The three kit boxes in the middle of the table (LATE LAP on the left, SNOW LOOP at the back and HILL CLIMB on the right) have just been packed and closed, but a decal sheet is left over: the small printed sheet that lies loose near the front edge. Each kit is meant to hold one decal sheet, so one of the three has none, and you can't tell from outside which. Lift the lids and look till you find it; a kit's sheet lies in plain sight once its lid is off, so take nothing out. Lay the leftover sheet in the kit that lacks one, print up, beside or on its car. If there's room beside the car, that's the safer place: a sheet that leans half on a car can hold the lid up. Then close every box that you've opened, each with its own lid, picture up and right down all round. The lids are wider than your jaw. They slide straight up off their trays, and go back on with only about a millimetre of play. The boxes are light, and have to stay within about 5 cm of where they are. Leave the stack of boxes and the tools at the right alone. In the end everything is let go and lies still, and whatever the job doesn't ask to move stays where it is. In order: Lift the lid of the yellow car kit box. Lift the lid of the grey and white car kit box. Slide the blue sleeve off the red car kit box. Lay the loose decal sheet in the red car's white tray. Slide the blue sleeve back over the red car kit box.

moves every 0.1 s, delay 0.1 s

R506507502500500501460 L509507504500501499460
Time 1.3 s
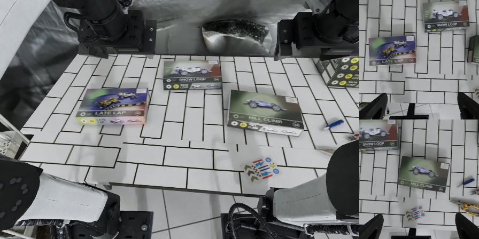C550 R565562347501589546600501497094 L474560349503587548600500493094

R513514504500500502460 L518514507500502498460
R520522506501500503460 L528522512500504497460
R522524509502499504460 L533524517501503496460
R520522511504498505461 L534523521502502495461
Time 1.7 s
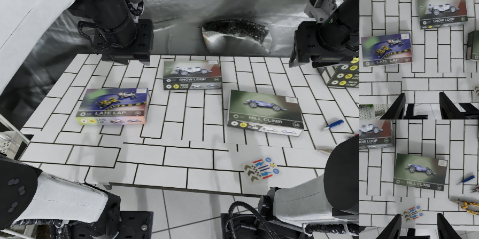C550 R570568347501590544600502494037 L479565350505589546599500489036

R519520513505497505480 L535522522503502494481
R520522515505496505500 L536522522503502493500
R520523515505496505500 L536521521503502493500
R520524515505496505500 L538522522503503492500
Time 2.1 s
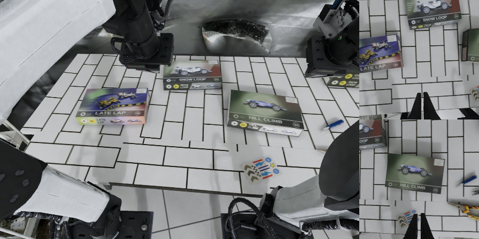C550 R578576348498589545600506492005 L488574354509589544599497485004

R521523515505496505500 L539523522503503492500
R520522514505496505500 L539522521503503492500
R521523514505496505500 L540522521502503492500
R521524513505496505500 L540522521502504492500
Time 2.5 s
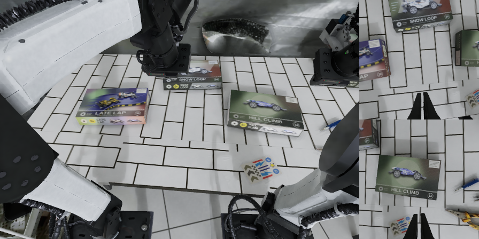C550 R585584351494589546599511492005 L499583359514589544598494481004

R520523513505497505500 L539522520502503492500
R520524513505497506500 L539523519502504492500
R520524513505497506500 L541524519502504492500
R520524512505497506500 L540523519502504492500
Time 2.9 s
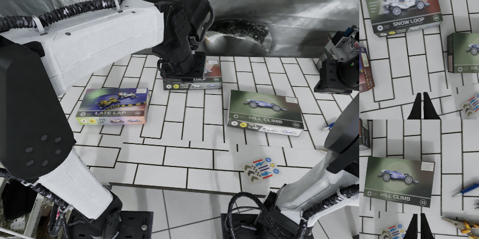C550 R593592353490588547599515492005 L509591364520588543597489476004

R520525511505497506500 L540524519502504492500
R519526511505497506500 L541524518502504492500
R518526510505497506500 L540523517501504493500
R514529509504497506500 L539526516501504493500
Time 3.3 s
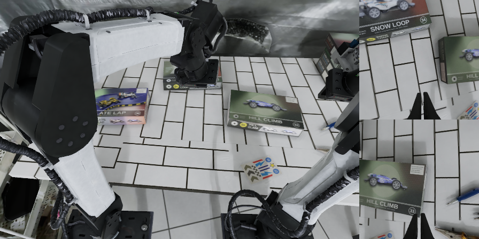C550 R601601356487587548598519492005 L519600368526587541595485472004

R511532509504498506500 L538528516501504492500
R508532508504498506500 L536525516502504491500
R505534507504498506500 L532529513502503492500
R502533506504498505500 L527533509502503493500
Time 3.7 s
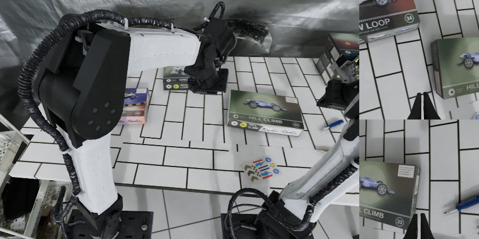C550 R605611357483586549597523493005 L528610372530587539593482468004

R500531505504498504500 L522534506501503494500
R499523505504498504500 L518527505501502495500
R498519505504499503500 L515520505502501495500
R498516504504499503500 L513516504502501496500
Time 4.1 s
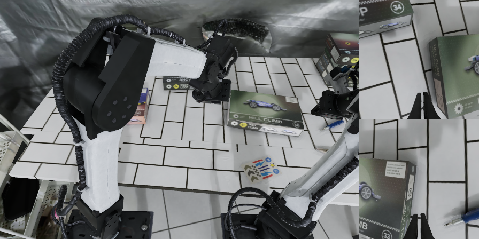C550 R606620358481585549597525493005 L532620373533586538592480466004

R496516502503499503500 L512517502502500496500
R496515502503499503500 L510517502501500497500
R495513502503499504500 L508516501
R495510502502499504500 L508512501
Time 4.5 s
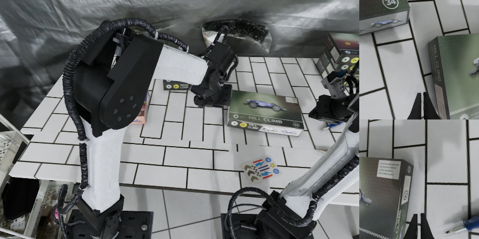C550 R606624358482584550597524494005 L534625373535585539591479466004

R495509502502499504500 L507511501
R494510501502499504500 L507512500
R493511501501499504500 L506514500
R493511500501499505500 L505513500
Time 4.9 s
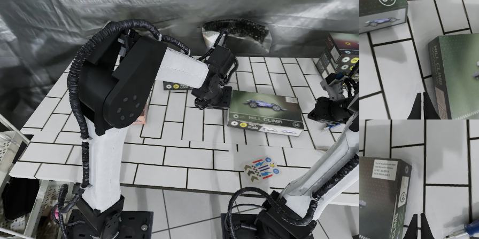C550 R606626359483584551597523494005 L535627374535585540591478466004

R494508501501499505500 L505510500
R493506501501499505500 L505507500
R493505500501499505500 L505506500
R493504500501499505500 L504506499
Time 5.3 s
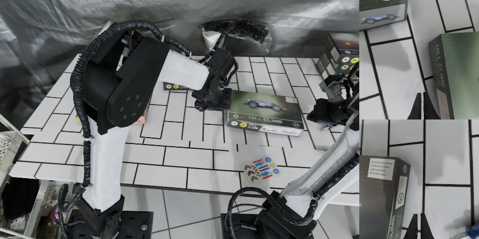C550 R606627359483584551597523494005 L535628374536584540591478466004

R493504500501499505500 L503506499
R493505500501499505500 L502504499
R492505500501499505500 L502503499
R493505500501499505500 L502504499
R492505500501499505500 L502504499
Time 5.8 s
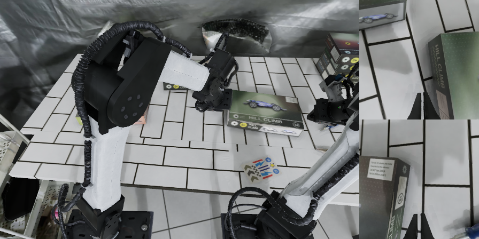C550 R606627359483584551597523494005 L536629374536584540591478466004

R492504500501499505500 L502504499
R492504500501499505500 L502504499
R492504500501499505500 L502504499
R492504500501499505500 L502503499
R492504500501499505500 L501502499
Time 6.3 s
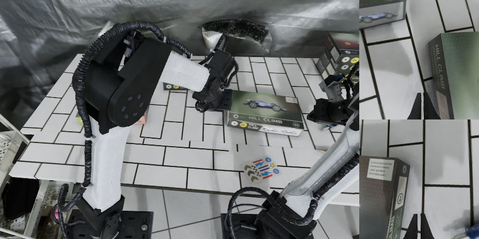C550 R606627359483584552597523494005 L536629374536584540591477466004

R492504500501499505500
R492504500501499505500
R493504499500499505500
R495503499500500504500
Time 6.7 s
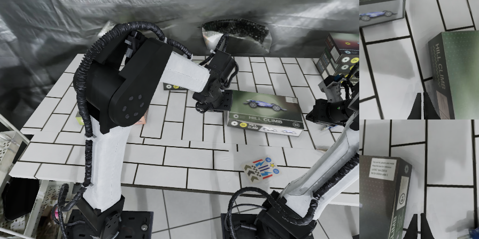C550 R605628359481583552597525495005 L536630374536584540591477466004

R497501499
R498500499
hold
hold
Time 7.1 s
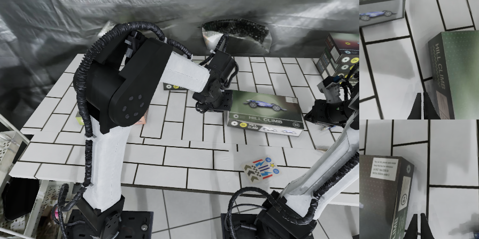C550 R605628359479583552596527495005 L536630374536584540591477466004

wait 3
R496501499499500501530 L503500499500500500530
R493501500499500500530 L506500499500500500530
R491500500499500500517 L508500499500500500516
R492499501 L509500500
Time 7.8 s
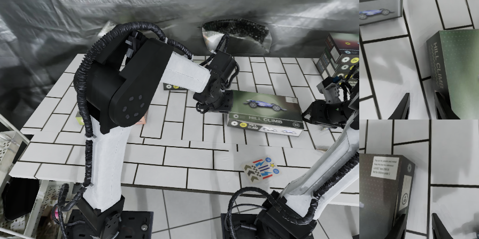C550 R604629359479583552596528495033 L537630373536584539591477466033

R489496503500499501500 L513495500501502498500
R483496502500498504500 L519491499501504495500
R476496502500496506500 L526486497502506493500
R471496501500495508500 L532483495502507491500
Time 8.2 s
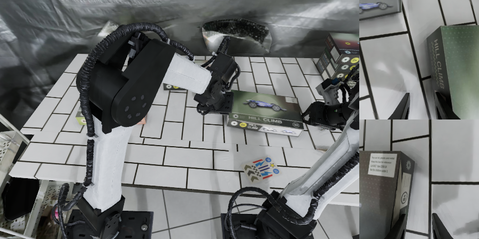C550 R603630358479583552596529494034 L537631372536585539591477466033

R470495501500495509500 L533483495502508490500
R467495501500495510500 L536481494502509489500
R464495501500494511500 L539479493502510488500
R466490503501494510500 L540472494503510487500
R468485504503494508500 L542464496505510486500
R468485504503494508500 L542464496505510486500
R468485504503494508500 L542465496505510486500
R468485504502494509500 L542465496505510486500
R468486504502494509500 L542465496505510486500
R468486504502494509500 L542465496505510486500
R468486504502494509500 L541465496505510486500
R468486504502494509500 L542465496505510486500
R468486504502494509500 L542465496505510486500
R471483502501494510500 L537457496505510485500
R475480499500494512500 L532450496505511485500
R474477499500494512500 L532447496505511485500
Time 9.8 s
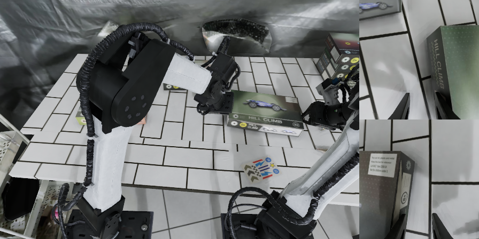C550 R603629358479583552596529494034 L537631372536585539591477466033

R474475500501494511500 L532444495505511485500
R469472500501494511500 L532440496505509486500
R467467501502494510500 L533436497506508487500
R466457501503495511500 L536430497506508487500
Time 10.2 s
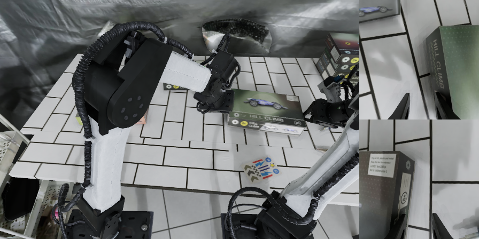C550 R604627358477583550595530493034 L537629372536585538591476466033

R466460501504495510500 L536434497506509487500
R464457501504495512500 L537432494506509487500
R460455503503494513500 L535428494505510487500
R461461503502494514500 L535433493505511486500
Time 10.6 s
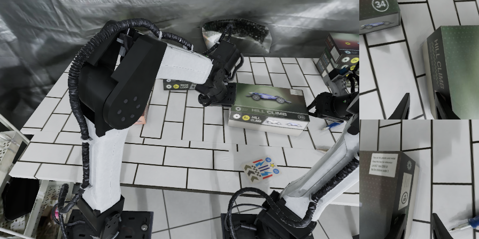C550 R604620358479583552596528494034 L537622373536585538591477466033

R458455505502493513500 L534427494505512485500
R456464504502493514500 L532437492505512485500
R458464508498494514500 L532440497502512487500
R460466510495494514500 L532444500501512489500
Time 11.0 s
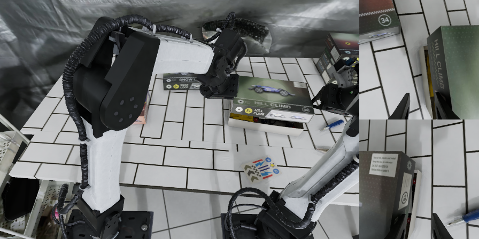C550 R604613360479582553596528494034 L538615374535585538591477467033

R462469509495494513500 L534447500501512489500
R462475508494494513500 L534455500500513489500
R460483506492495515500 L532464497498513490500
R459486505493495515500 L531469496498513490500
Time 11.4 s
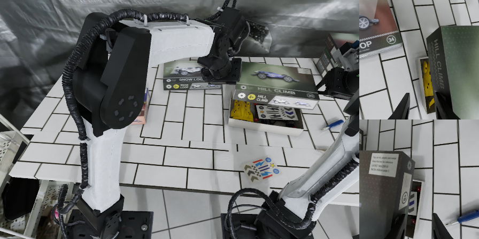C550 R605604364480582554596527495034 L538605378536584540591477467033

R460485504495494514500 L531469494499513490500
R460489500495495514500 L532473490500513489500
R462492499495494513500 L534477489500512489500
R462494499496494513500 L533479488500512489500
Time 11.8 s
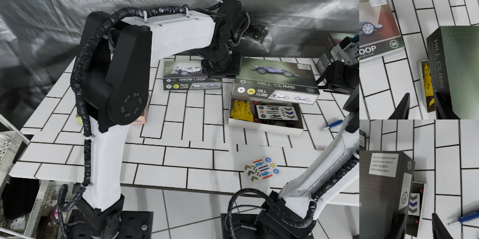C550 R604601366479583552596528494034 L538602380535585539592478466033

R462494500496494513500 L534479488500512488500
R463494500497494512500 L534478489500512488500
R463493501497494512500 L535478490501512488500
R463493501497494512500 L535478490501512488500
